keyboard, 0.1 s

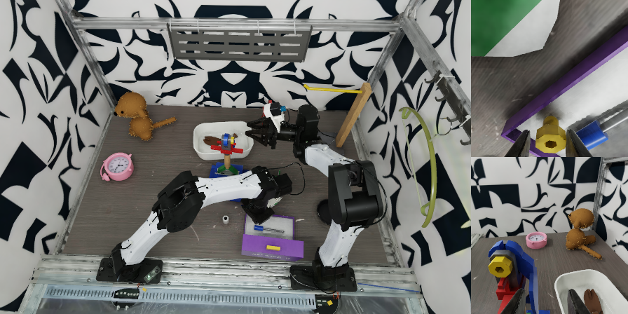R 47 660 562, -99 4 15, 15 2 99, 35. L 68 894 356, -5 100 -3, 60 1 -80, 32. Camera 925, 0 82 57, 100 0 0

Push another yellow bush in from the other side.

L> d1
